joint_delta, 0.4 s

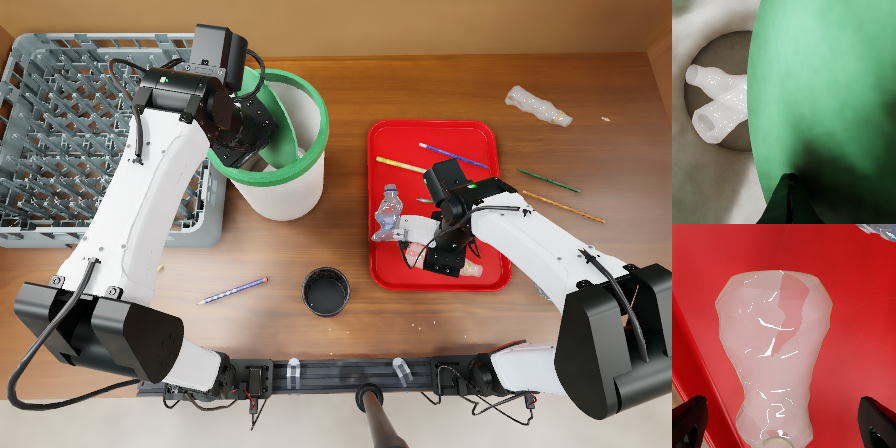R joints 16 93 53 -53 1 -59, 232 -180 55, -8 -1 -100, 96 -26 -7, 73. L joints -10 100 97 -65 4 -47, 394 156 229, 35 -15 -92, 54 -77 33, 0. Camera 63 30 785, 31 0 -95, -2 -100 0

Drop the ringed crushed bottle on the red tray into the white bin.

R499532459561498500501
